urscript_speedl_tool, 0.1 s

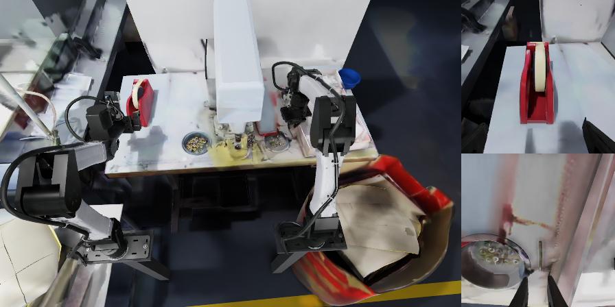R 242 827 629, 4 100 0, 97 -4 25, 17. L -382 738 617, 0 41 91, 100 0 0, 91. Camera 878, 0 85 52, 100 0 0

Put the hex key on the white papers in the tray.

speedl(in_tool([0.000, 0.000, 0.000, 0.00, 0.00, 0.00]), a=5) # right
rq_move(208) # right
speedl(in_tool([0.000, 0.000, 0.000, 0.00, 0.00, 0.00]), a=5) # left
rq_move(0) # left
